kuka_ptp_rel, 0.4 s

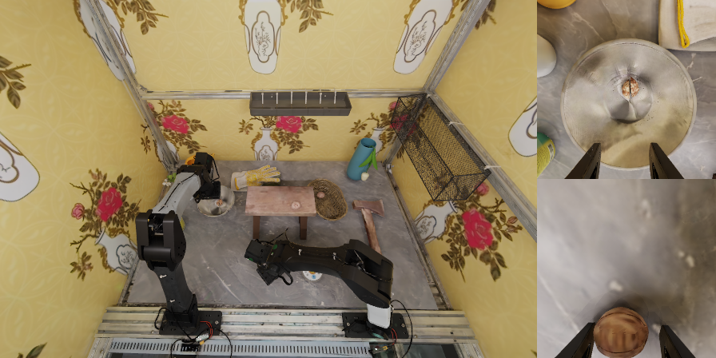R joints 66 111 73 -44 6 26, 169 32 19, 15 8 -99, 64 -77 3, 53. L joints -4 111 95 -56 -3 -5, 442 289 122, 31 3 -95, 5 -100 -1, 40. Camera -95 25 890, 63 3 -77, 1 -100 -2

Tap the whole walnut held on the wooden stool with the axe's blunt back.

R: PTP_REL {A1 -3.97, A2 -15.41, A3 -6.77, A4 -2.31, A5 2.02, A6 -2.18}
R: GRIP(53.3)
L: PTP_REL {A1 -12.89, A2 -11.89, A3 -5.34, A4 -15.70, A5 -8.37, A6 -6.34}
L: GRIP(40.3)
